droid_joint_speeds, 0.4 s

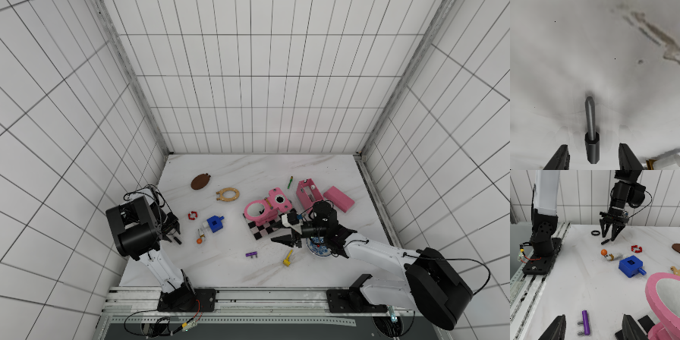R joints 36 72 28 23 -53 -18, 181 -8 180, -2 98 -21, 100 2 0, 47. L joints 29 107 67 -66 8 -20, 233 408 26, -19 -25 -95, 77 -64 2, 41. Camera -119 57 882, 64 1 -76, 0 -100 0

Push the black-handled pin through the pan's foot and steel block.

[0.00, 0.00, 0.00, 0.00, 0.00, 0.00, 0.49, 0.00, 0.00, 0.00, 0.00, 0.00, 0.00, 0.57]
